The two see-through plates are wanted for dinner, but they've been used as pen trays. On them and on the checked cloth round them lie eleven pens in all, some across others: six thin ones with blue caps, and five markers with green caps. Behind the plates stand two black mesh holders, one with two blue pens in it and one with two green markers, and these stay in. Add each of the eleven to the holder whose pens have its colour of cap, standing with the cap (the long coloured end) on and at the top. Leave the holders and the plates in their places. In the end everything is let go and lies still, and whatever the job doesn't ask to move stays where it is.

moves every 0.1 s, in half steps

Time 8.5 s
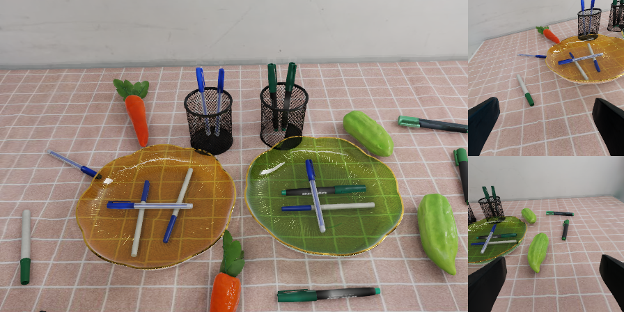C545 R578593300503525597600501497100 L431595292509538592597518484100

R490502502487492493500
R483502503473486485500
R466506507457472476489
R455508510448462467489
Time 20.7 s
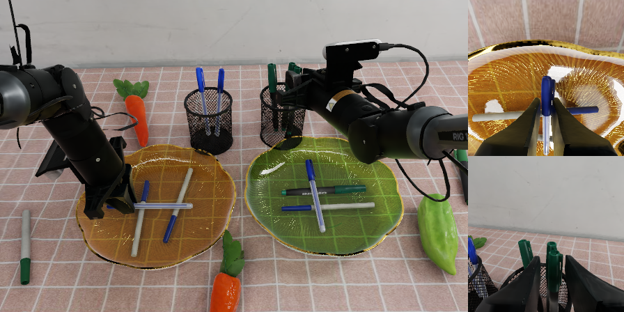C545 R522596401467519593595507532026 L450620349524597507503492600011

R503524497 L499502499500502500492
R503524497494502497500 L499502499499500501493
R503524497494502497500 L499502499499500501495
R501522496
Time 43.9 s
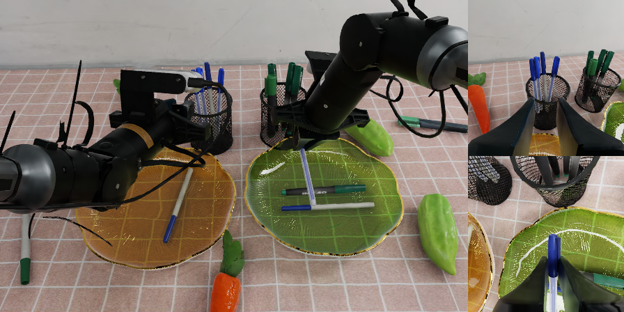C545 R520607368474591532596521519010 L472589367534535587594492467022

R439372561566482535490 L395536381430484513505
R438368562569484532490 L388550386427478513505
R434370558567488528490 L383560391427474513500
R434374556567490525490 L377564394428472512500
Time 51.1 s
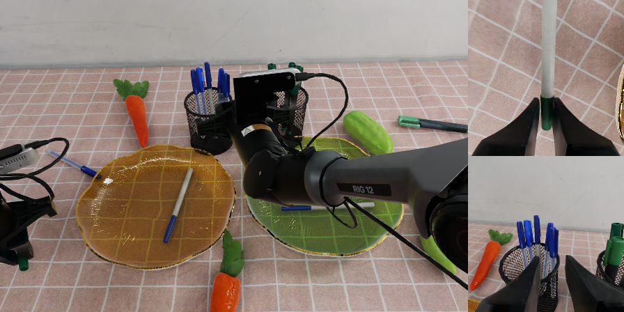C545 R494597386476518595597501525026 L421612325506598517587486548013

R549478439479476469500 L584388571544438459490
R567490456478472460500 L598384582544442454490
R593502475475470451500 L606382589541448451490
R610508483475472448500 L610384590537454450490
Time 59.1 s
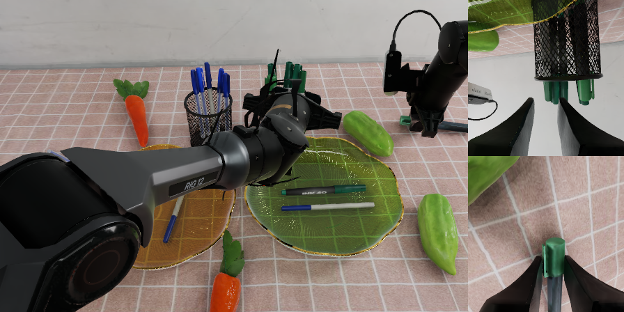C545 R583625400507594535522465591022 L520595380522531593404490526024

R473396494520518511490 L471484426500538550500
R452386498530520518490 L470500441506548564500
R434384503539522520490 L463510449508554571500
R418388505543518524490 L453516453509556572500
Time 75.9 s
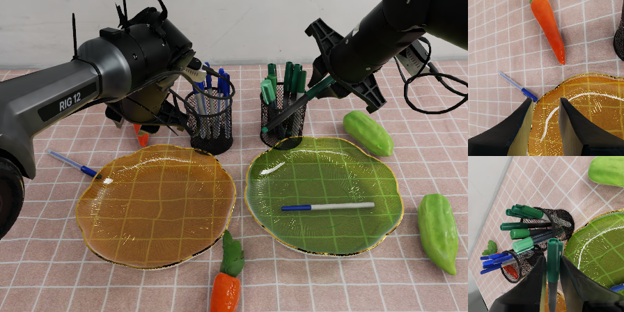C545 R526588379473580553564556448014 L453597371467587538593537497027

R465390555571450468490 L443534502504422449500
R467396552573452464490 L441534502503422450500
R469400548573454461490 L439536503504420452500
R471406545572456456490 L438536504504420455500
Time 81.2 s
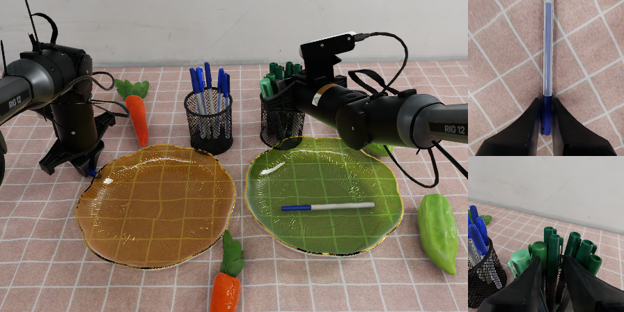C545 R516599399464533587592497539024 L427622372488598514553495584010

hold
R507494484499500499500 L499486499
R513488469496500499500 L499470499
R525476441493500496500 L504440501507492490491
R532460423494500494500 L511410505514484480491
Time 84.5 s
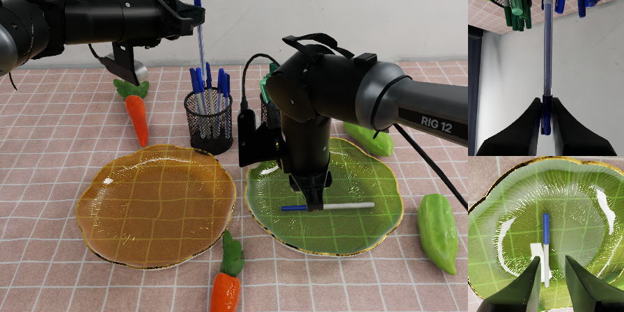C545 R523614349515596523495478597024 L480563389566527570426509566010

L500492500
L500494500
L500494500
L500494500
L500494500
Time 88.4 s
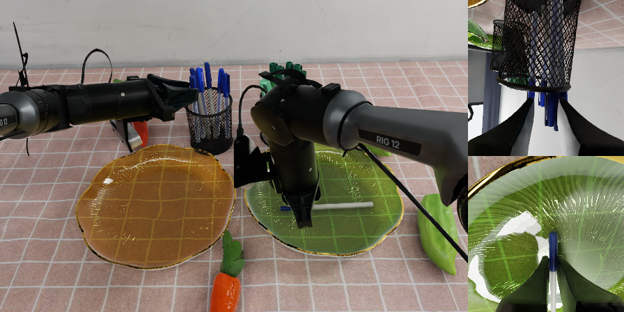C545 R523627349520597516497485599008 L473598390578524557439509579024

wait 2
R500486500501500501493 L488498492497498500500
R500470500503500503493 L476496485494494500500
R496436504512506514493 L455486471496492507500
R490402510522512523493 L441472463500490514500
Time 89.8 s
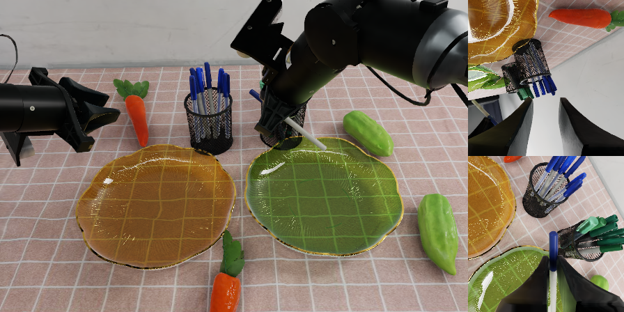C545 R508589367477580556551461577008 L446587365555547569438468571027

R424350583537526580493 L422472434526498566500
R423360584533524581493 L425474437524498567500
R427386583526522583493 L433478445522500565500
R430402580522522584493 L439480454519502562500
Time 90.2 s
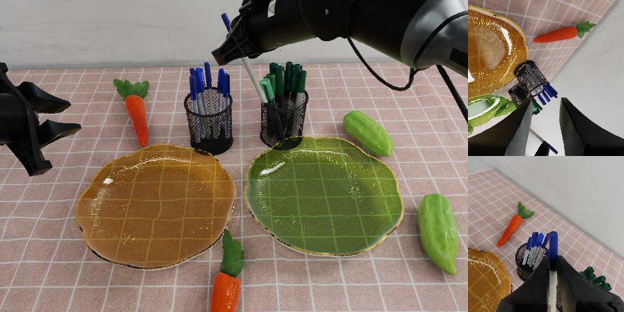C545 R494567384457551574579481559008 L435581353537554575457438566029

R442430567516518579493 L448486465517504555500
R451448555510514570493 L454488473514504549500
R466466536507510554493 L466492484511502538500
R477476525504508542493 L473494491509502531500
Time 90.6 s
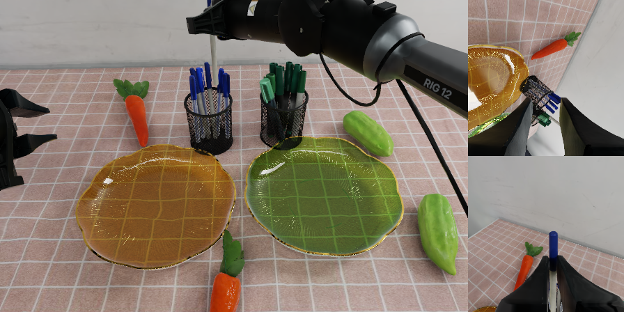C545 R486565393450533580586509550008 L430580348528557578474427563029

R488474510506504525493 L479494496506500520500
R492470503507500513493 L484494499505500515500
R494470497509498505493 L489494500505498510500
R496472496507498504493 L490494502503498508500
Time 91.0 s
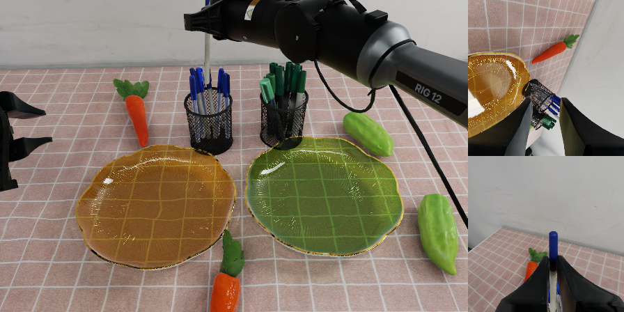C545 R485565394449530581586516548008 L429580347526557578478425562029

R497472497509500503493 L489494503503498508500
R497472497509500503493 L489492503504498507500
R497476497507500501493 L492492503504498504500
R496480496 L494494503
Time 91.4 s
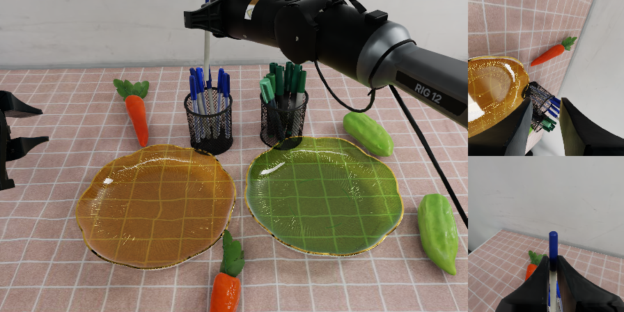C545 R486564395449528582586515548008 L428579347524557579479424561029

R498482496
R500486497
R500488497
R499492499
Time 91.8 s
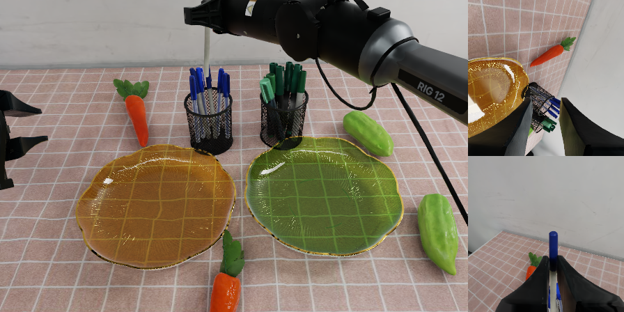C545 R486562395449527582586515548008 L428579347524557579480423561029

hold
hold
hold
hold
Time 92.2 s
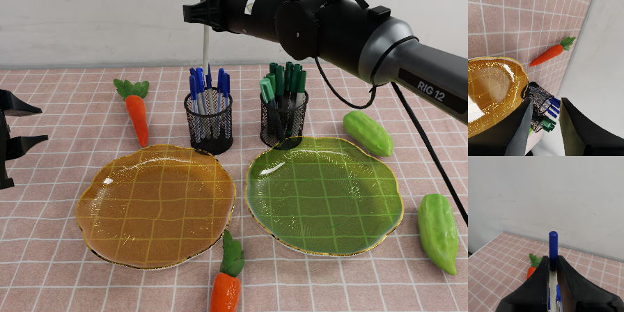C545 R485561394449526582586515549008 L428579347524556579480423561029

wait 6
R504534498
R506564497
R506566497
R507572498499500499493
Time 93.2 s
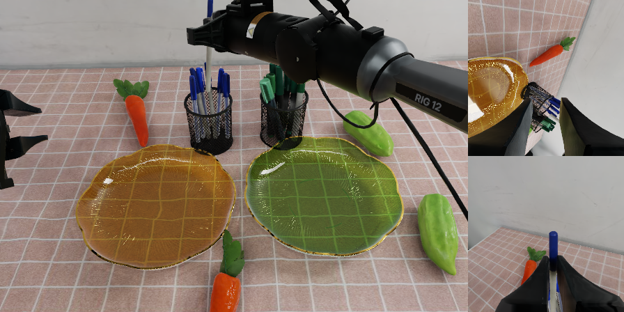C545 R486570393449528582586515549008 L428579347524556579480423561029

R508574500
R510580501500502500493
R510586501
R511586503
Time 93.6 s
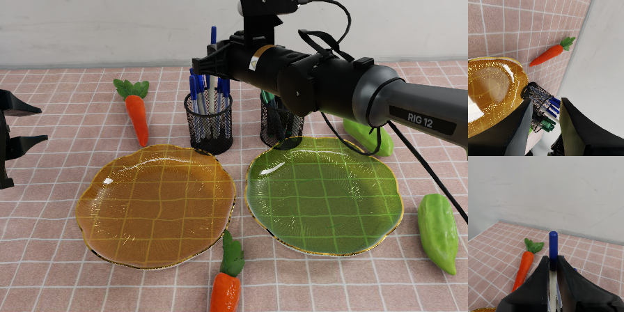C545 R487580392449527582586515549008 L428579347524556579480423561029

R511582503500504500493
R511562503
R513552504
R510546504
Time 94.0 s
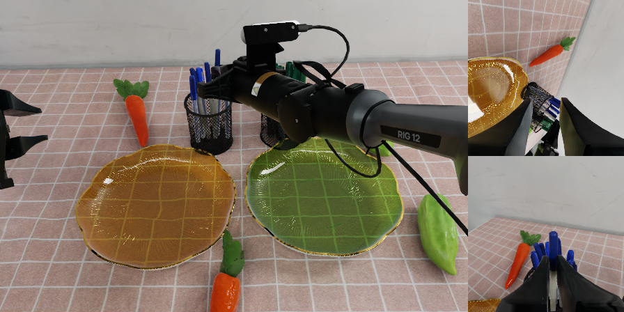C545 R488589392450527582586515548008 L428579347524556579480423561029

R509544503
R509542503
R510540504
R510534504
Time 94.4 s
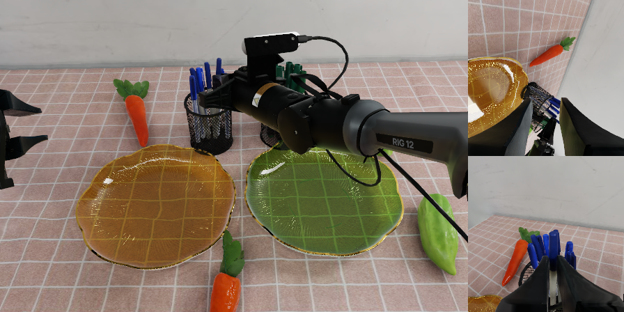C545 R488592392450527582586515548008 L428579347524556579480423561029

R510534504
R511534503
R513536504500504500493
R511532505500504500516
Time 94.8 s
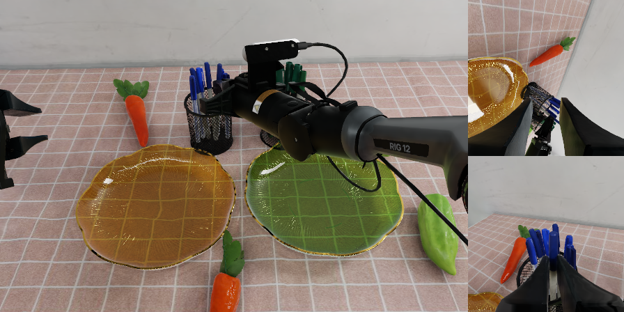C545 R488595392450526582586515548009 L428579347524556579480423561029

R510526504499504499516
R510522504499502499511
R509518503
R509518503
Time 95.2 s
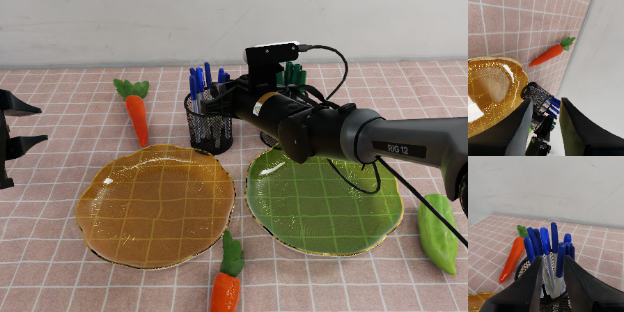C545 R488595392450526583587515548022 L428579347524556579480423561029

R509520503
R509518503
R506512503
R504504501
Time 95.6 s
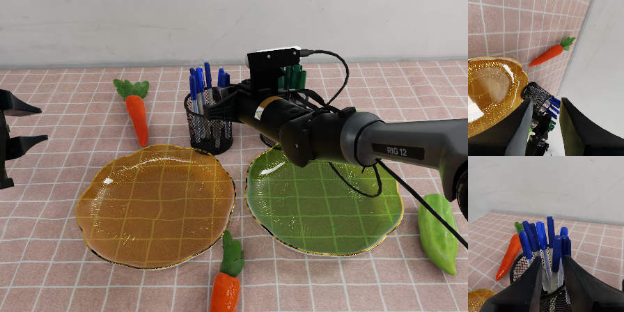C545 R489598392451527583587515547022 L428579347524556579480423561029

hold
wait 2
R510496487499500499500
R518494473496500499500
R531482450493500496500
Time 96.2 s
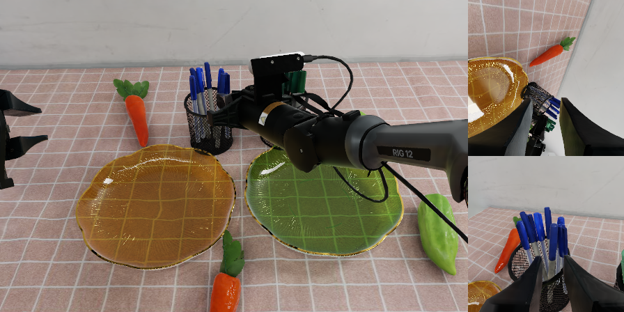C545 R492600389451530582587515546022 L428579347524556579480423561029

R539466435493500496500
R541460431
R542464432494500497500
R533474445
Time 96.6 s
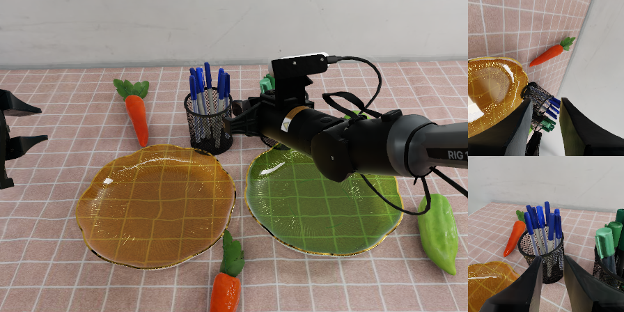C545 R498595378452534581588515546022 L428579347524556579480423561029

R526478458
R514484477
R505488489
R501488496
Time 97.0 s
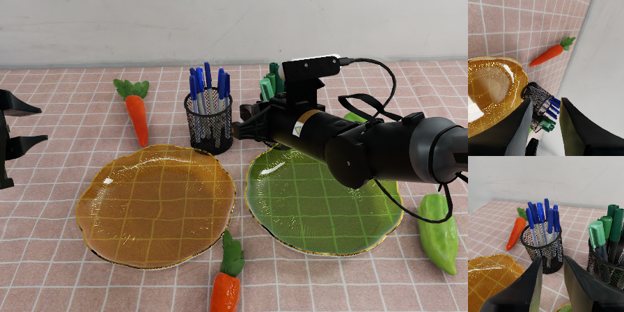C545 R501594374452535580588515546022 L428579347524556579480423561029

R501488499
R501488499
R500486500
R499490499
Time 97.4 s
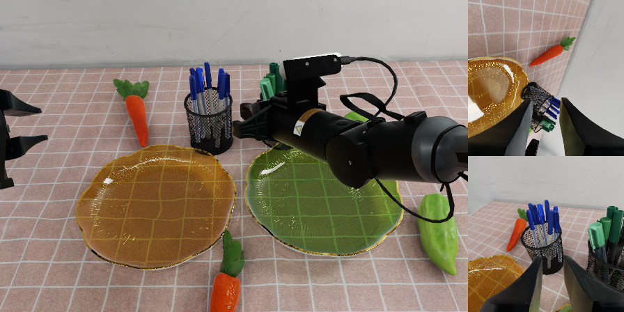C545 R501593374452535581588515546022 L428579347524556579480423561029

R499494499
hold
hold
hold
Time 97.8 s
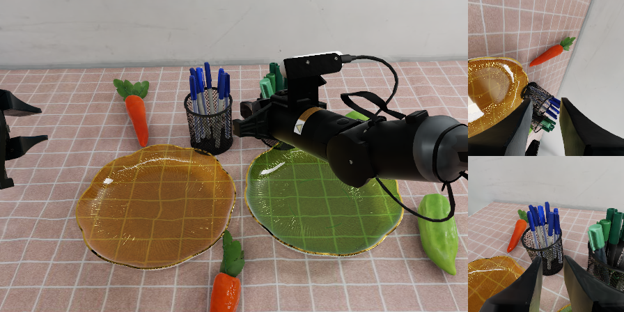C545 R501593374452534581588515546022 L428579347524556579480423561029

hold
hold
hold
hold
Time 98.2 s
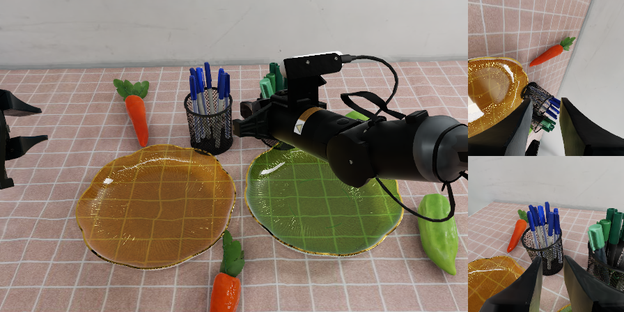C545 R501593374452534581588515546022 L428579347524556579480423561029

hold
hold
hold
hold
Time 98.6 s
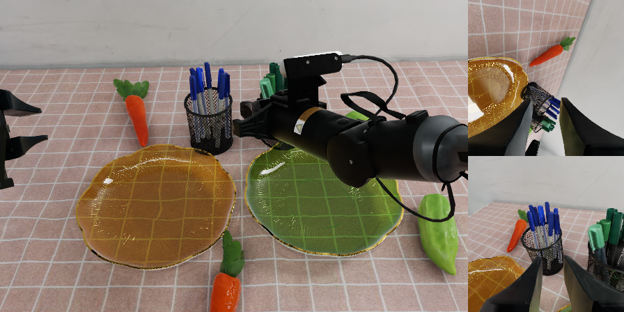C545 R501593374452534581588515546022 L428579347524556579480423561029

hold
hold
hold
hold
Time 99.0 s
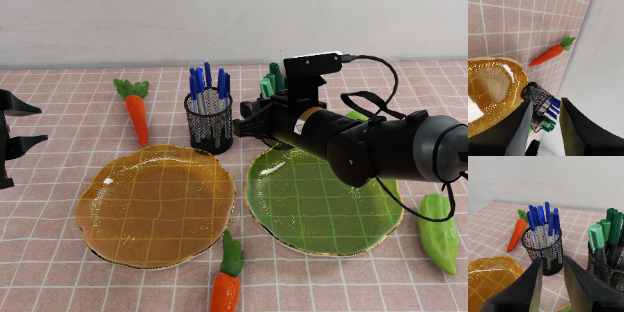C545 R501593374452534581588515546022 L428579347524556579480423561029

done
